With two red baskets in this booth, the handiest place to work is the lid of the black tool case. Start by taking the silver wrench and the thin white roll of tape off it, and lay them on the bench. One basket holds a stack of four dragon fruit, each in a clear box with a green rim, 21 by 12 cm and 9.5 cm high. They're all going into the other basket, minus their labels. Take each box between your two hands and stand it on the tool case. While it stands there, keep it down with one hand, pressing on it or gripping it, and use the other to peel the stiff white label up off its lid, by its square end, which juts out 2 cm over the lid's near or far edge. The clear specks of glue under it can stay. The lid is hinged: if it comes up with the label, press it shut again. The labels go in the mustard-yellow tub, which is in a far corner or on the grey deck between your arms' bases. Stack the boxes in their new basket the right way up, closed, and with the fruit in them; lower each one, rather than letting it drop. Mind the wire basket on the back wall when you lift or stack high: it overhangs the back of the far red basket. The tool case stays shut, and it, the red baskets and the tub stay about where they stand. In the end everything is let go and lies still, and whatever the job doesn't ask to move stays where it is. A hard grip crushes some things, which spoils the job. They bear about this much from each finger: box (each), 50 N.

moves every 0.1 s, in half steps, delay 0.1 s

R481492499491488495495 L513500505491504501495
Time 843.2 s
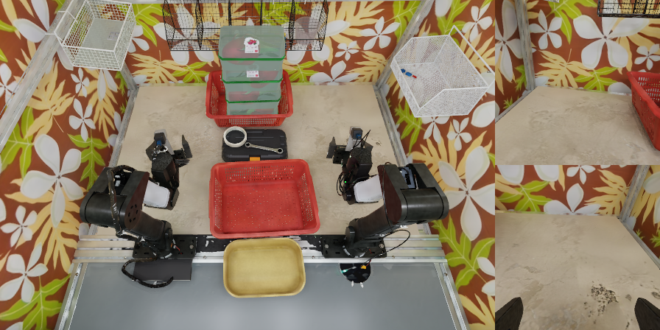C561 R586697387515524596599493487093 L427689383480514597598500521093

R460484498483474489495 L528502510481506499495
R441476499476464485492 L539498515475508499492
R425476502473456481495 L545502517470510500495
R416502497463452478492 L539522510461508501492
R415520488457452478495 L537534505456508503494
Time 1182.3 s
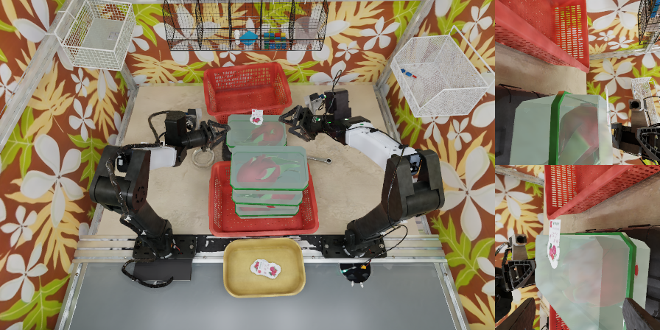C561 R529674390425553540559581502070 L480688389583530546534406499044

R565446531517528438495 L491514501494496504500
R561448536517530436494 L492514499494496504500
R556448540519530437500 L493514502497496503500
R529466549519530437500 L493514502
R508490558517532436500 L495514502
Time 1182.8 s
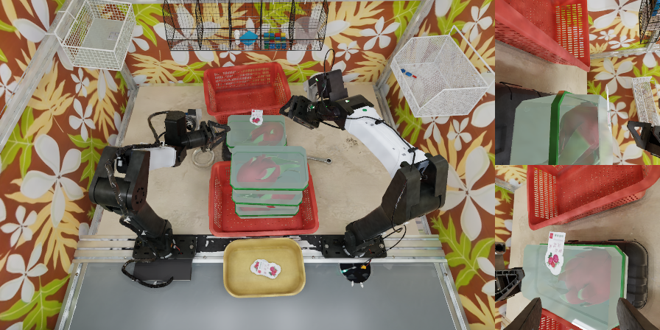C561 R528665391448570548581558504063 L480688389583531546535406500044

R491510565516532440500 L495514502
R487514570517534442500 L495514502
R500502570519534454500 L496512500
R496490573522536457500 L496512500
R492486574522536457500 L496510500
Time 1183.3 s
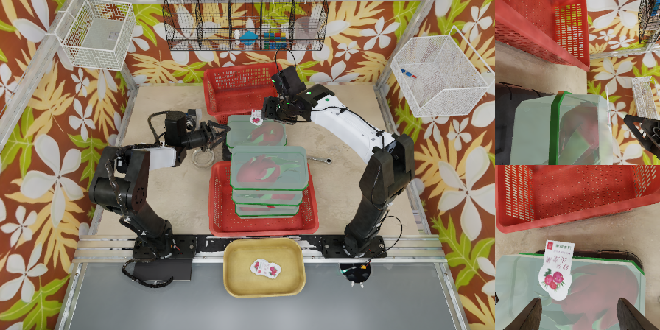C561 R514672396473581552595530503063 L480688389583530546535406499044

R492484574523534462500 L497510501
R496492569520532463495 L497510501
R511498562520532465495 L497510501
R516494561518532468500 L497510501
R520490556519528473500 L497510501
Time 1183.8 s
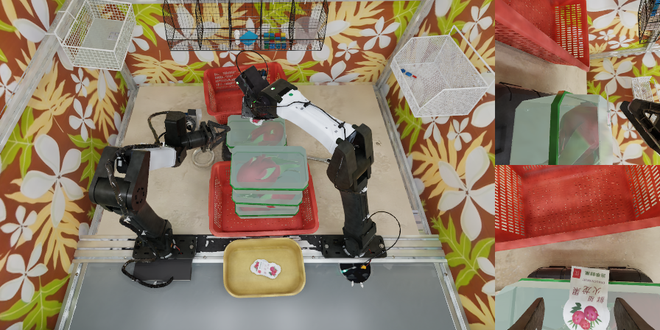C561 R501676402492581557599510499058 L480688389583530546535406499044

R531484550517526478500 L497510501
R543488546516524485500 L497510501
R547492545515522488500 L497510501
R545494546516522491500 L495510502
R540500547514520492500 L497510501
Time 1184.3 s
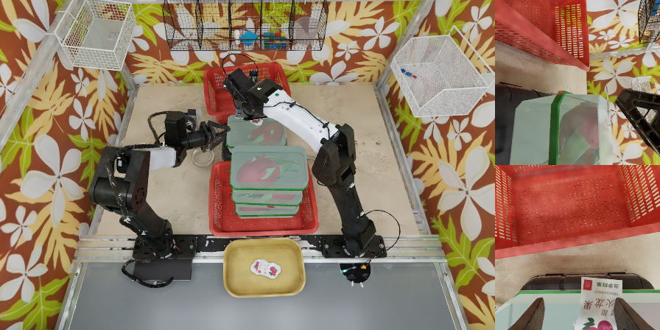C561 R500677404499581559600503497058 L480688389583530546535406499044

R540506549514520492500 L497510501
R538506548514518492500 L497510501
R537504550515518495500 L497510501
R538496548517518495500 L497510501
R538492548517518495500 L497510501
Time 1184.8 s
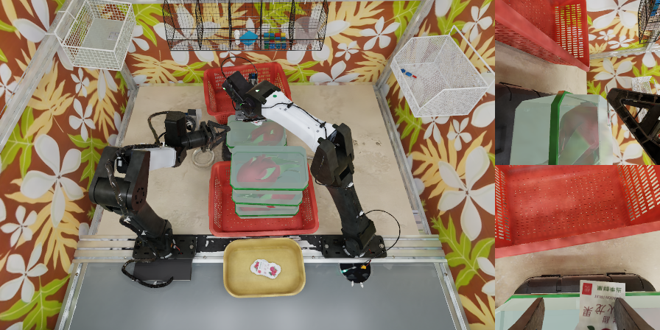C561 R500681405501581559600501496058 L480688389583530546535406499044

R538490546517518495500 L497510501
R537490544514518497500 L497510501
R537490544514518497500 L497510501
R538490542512516496500 L497510501
R531490537512514496500 L497510501
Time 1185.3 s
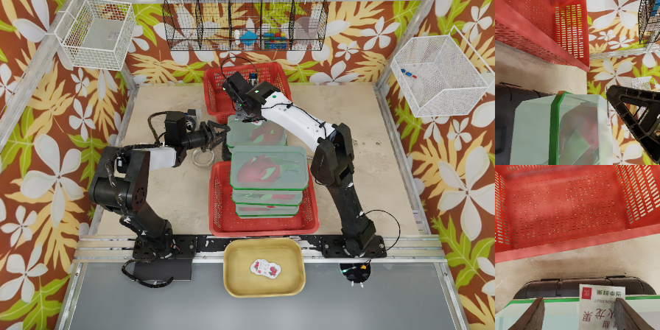C561 R500680406503580560600501494058 L480688389583530546535406499044

R527490531510512497500 L497510501
R516490519507508498500 L497510501
R505488508506504500500 L497510501
R499486504 L497510501
R496488500 L497510501
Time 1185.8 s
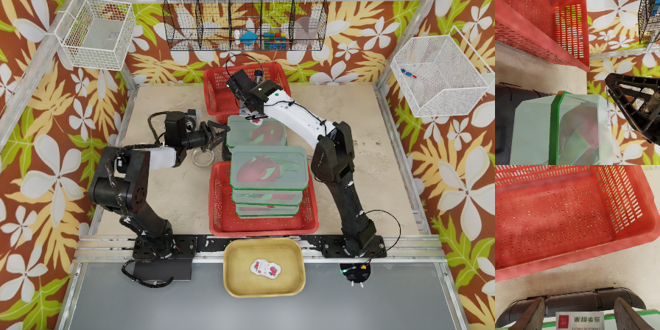C561 R505680411508577563599499488058 L480688389583530546535406499044

R496492499 L497510501
R494492498 L497510501
R495492496 L497510501
R497492497 L497510501
R497496497 L497510501
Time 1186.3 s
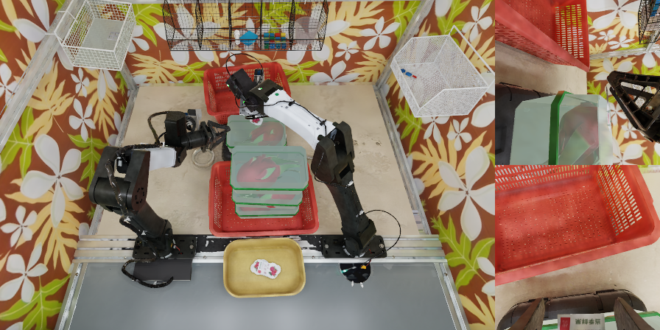C561 R505680411508576564599500488058 L480688389583530546535406499044

R497496497 L497510501
R497496497 L497510501
R497496497 L497510501
R499496497 L497510501
R501496498 L497510501
L497510501
L497510501
L497510501
L497510501
L497510501
L497510501
L497510501
L497510501
R503500492 L497510501
R505504487499496502500 L497510501
R503516491 L497510501
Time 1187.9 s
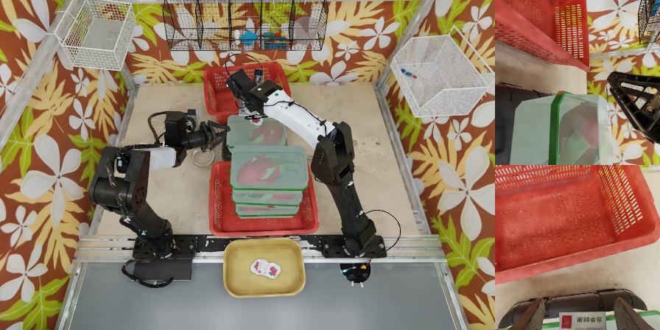C561 R505680410508577564599499488058 L480688389583530546535406499044

R500526500 L497510501
R496538505500498500500 L497510501
R497550501494498498500 L497510501
R500538500 L497510501
R501534498494498498500 L497510501
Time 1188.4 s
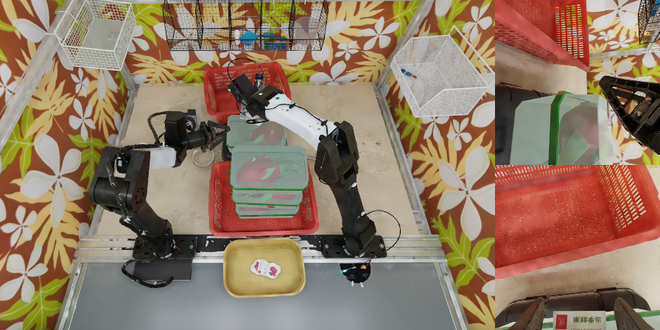C561 R505683410507576564599501489058 L480688389583530546535406499044

R504532495493498495495 L497510501
R505532493493498495495 L497510501
R505532493491498495490 L497510501
R503532492491498497490 L497510501
R503530492491498497490 L497510501
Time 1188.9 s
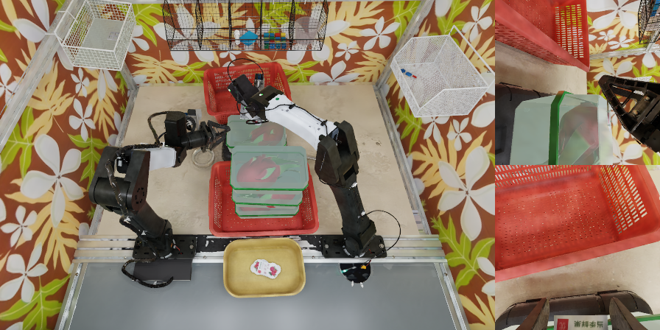C561 R505683410507576565599501489046 L480688389583530546535406499044

R501530492491498497490 L497510501
R501528492492498497490 L497510501
R502526490492498497490 L497510501
R502526490492498497492 L497510501
R502526490491500495495 L497510501
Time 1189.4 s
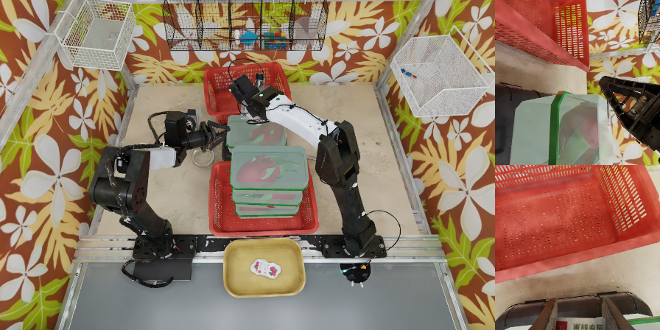C561 R505684411506575566599501489038 L480688389583530546535406499044

R501526492491500495495 L497510501
R501522492491500497505 L497510501
R500518494492500497500 L497510501
R500506496494500498500 L497510501
R497494497498500499500 L497510501
R496480500499500502500 L497510501
R495468502503500503500 L497510501
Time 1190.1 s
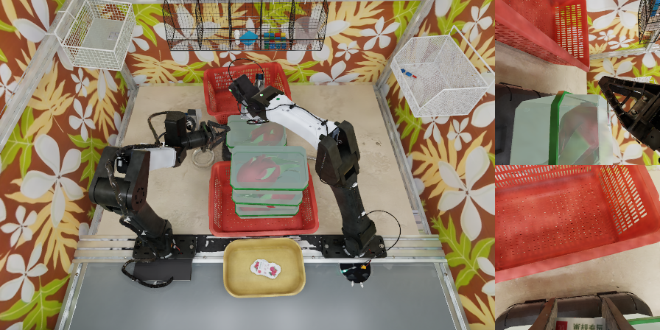C561 R505684410507576565599501489038 L480688389583530546535406499044

R493454506505500504500 L497510501
R493440508509502505500 L497510501
R494420511512502507500 L497510501
R493402512516502508500 L497510503
R493402514520502510500 L497510503
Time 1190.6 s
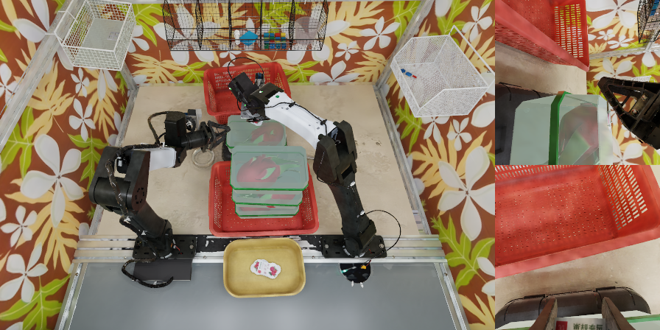C561 R505684410507579561599499489038 L480688389584530546535406498044

R492406516522502510500 L497510503493496502500
R491408518526502512500 L496510505493496502500
R490408520526502512500 L494510504493496502500
R490408520526502512500 L496510505493496502500
R490408520526502512500 L496510505493496502500
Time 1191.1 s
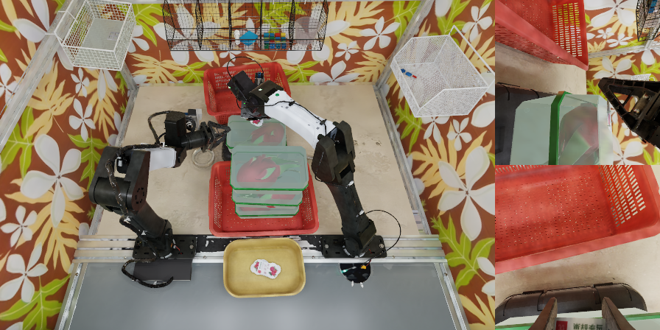C561 R506683409508580559599498490038 L480688388584530545535406497044

R490412522526502512500 L494510504491496501500
R490422522526502512500 L494510504491496501500
R495448513518502509500 L497510503493496502500
R508482507508504501500 L497510503495496502500
R511512506 L497510503495496502500
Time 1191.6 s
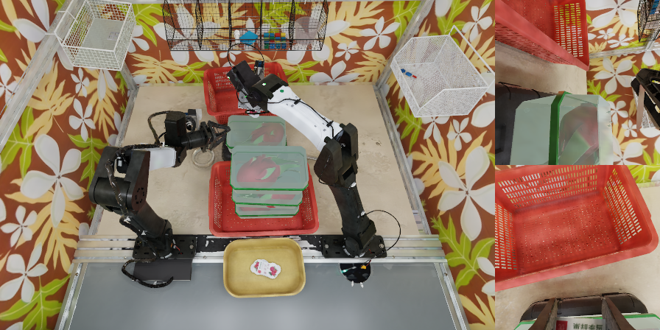C561 R503668411502572570599508490038 L480688389584530546535406498044

R509526503496502494500 L497510503
R508528501494502493500 L497510503
R506528500493500495500 L497510503
R504524500495500496500 L497510503
R503522499495500496500 L497510503
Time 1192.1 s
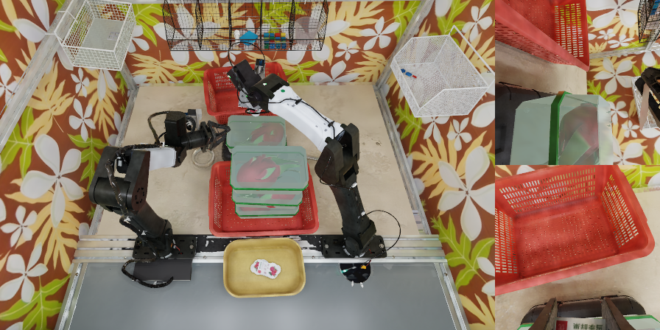C561 R504670411503572569599506489038 L480688389584530546535406498044

R498516499 L497510503
R497508501 L497510503
R499508502 L497510503
R497506501 L497510503
R497506501 L497510503
R497506501 L497510503
L497510503
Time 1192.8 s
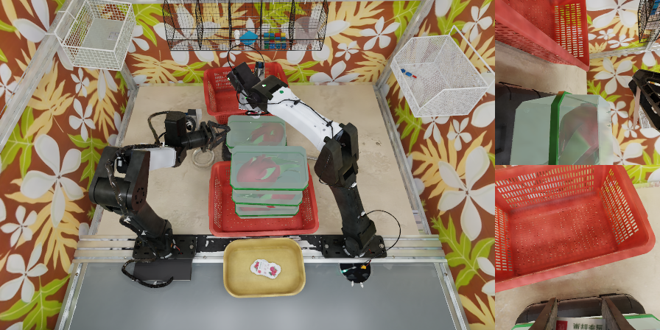C561 R504672411504573568599504489038 L480688389584530546535406498044

R498496499 L497510503
R498494499 L497510503
R500494500 L497510503
R500494500 L497510503
L497510503
L497510503
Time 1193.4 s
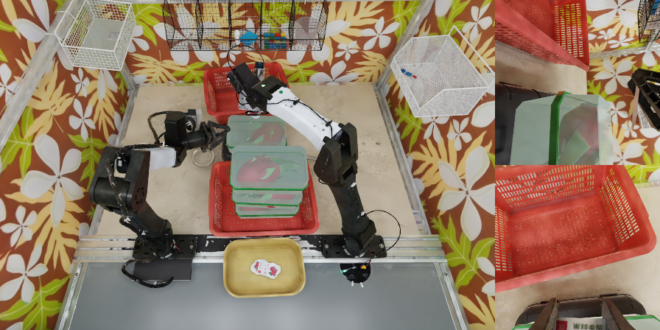C561 R503672411504573569599505489038 L480688389584530546535406498044

L497510503
L497510503
L497510503
R505478481503492499500 L497498503495498502514
R508456460507484498500 L497488503
R513434443513478499500 L497480503497498501519
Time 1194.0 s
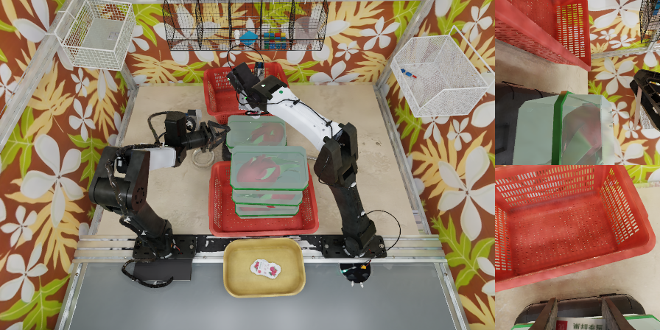C561 R505674410505574567600501491038 L479690388583533546536407501057

R510398438520476503500 L500466504503500499511
R500376438527472508500 L502458505505500498506
R497380439527472508500 L504448508510502495516
R502400437524472505500 L504444508510502495516
R503412439521472501500 L505434510515504493509
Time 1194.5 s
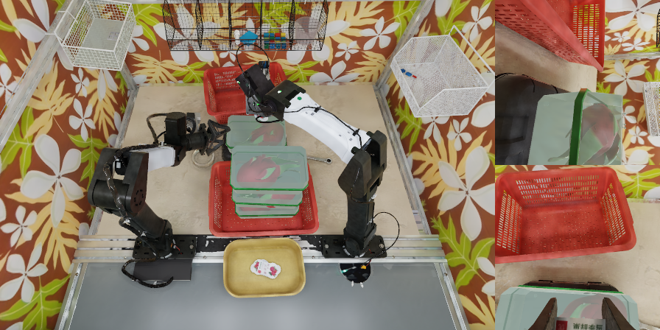C561 R508657397495567574600501506038 L477693387580539545539409510083

R501436458516480502500 L508426514520506492500
R500436455516478502500 L507422515521506491500
R501436445515478501500 L505418517522506491500
R505430429515474501500 L505412517525506490500
R503436446513480505500 L505414517525506490500
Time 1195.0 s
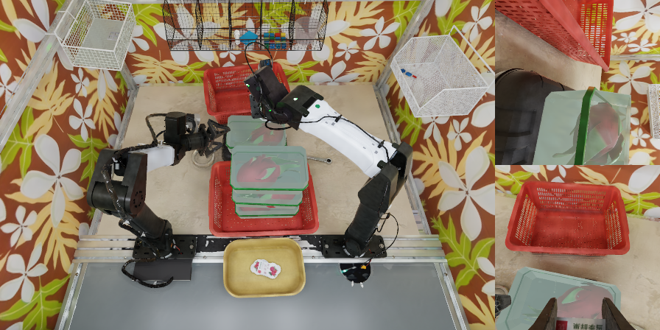C561 R509647388486562577598498519038 L477693386580542544540409514084

R507440441511480504500 L504412518527506491500
R508450433508478501500 L501412520528506489500
R505454417508474496500 L499412521529506490500
R505464434505480498500 L501412522529506490500
R509466431504480500500 L501418522529508490495
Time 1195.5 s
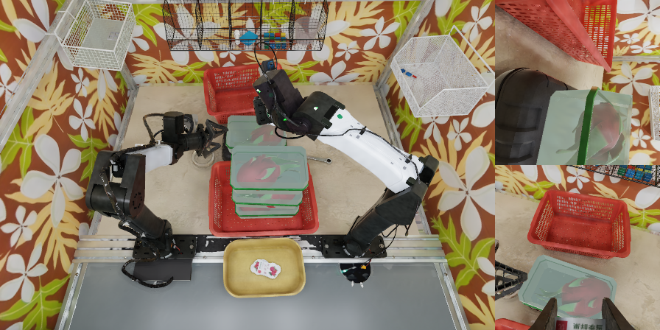C561 R509637376475557579595497532038 L475693386579543544540410515084

R511474425503480497500 L499422521530508488495
R510476410501476496500 L494428521530508488490
R511478429501482498500 L499430521529508490492
R515482437501486498500 L508432518529514496500
R512490438500488496500 L516434519528522504500
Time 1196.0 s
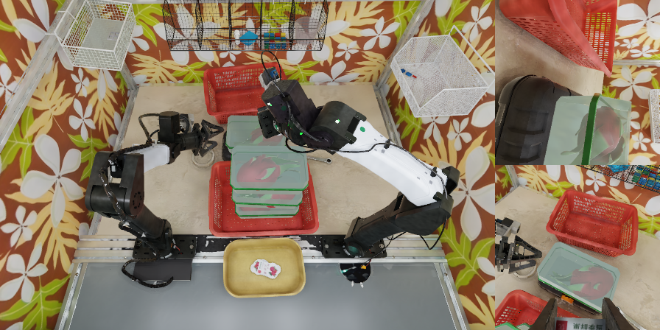C561 R510632363468556576591495542038 L472694387578544545541410515073

R508492426500486496500 L517434523526524510500
R513488424499486497500 L518430532529526513500
R522484418499488497500 L517436528528522506500
R524486413498490499500 L517448523526516499500
R523486408496490499500 L518454521526512493500
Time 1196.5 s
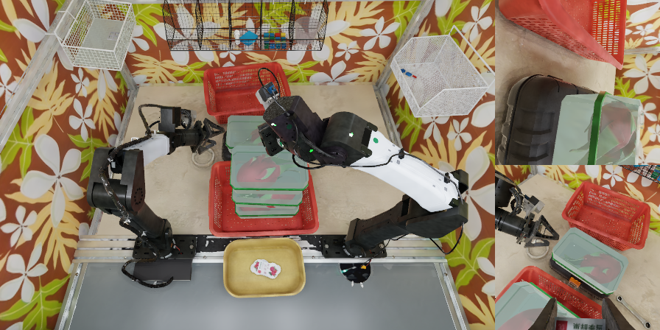C561 R509632347461560570584491554038 L472695387577553537552415513073

R524484436 L518444526529510491500
R525484439497496501500 L519436528529508490500
R527488433497496501500 L519432528530508488500
R523490415496490500500 L519432528530508488500
R524488441 L517432528530508488500
